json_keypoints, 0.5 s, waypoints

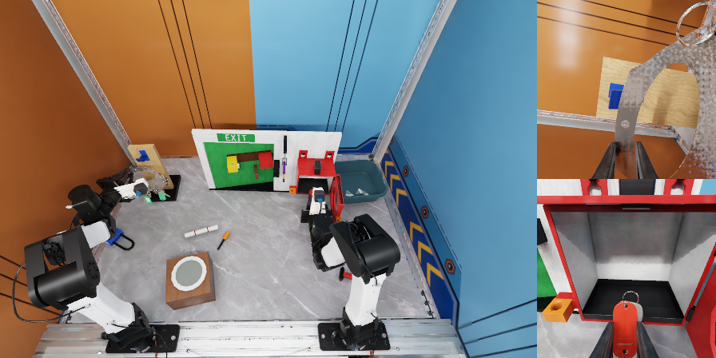R 422 -225 125, 100 0 -7, 0 -100 0, 21. L 461 418 228, 98 -18 -5, -8 -18 -98, 19. Camera -123 -69 888, 64 0 -77, -1 -100 -1
{"right": {"points": [301.9, -224.6, 133.6, 421.8, -204.8, 125.5, 421.6, -245.3, 125.5]}, "left": {"points": [342.7, 440.1, 234.1, 458.9, 414.7, 208.8, 462.1, 421.7, 247.5]}}

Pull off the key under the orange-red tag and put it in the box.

{"right": {"points": [303.7, -224.3, 137.9, 423.6, -214.3, 134.1, 423.6, -234.3, 134.0]}, "left": {"points": [353.3, 441.1, 250.1, 470.8, 414.4, 242.4, 470.2, 417.9, 269.9]}}
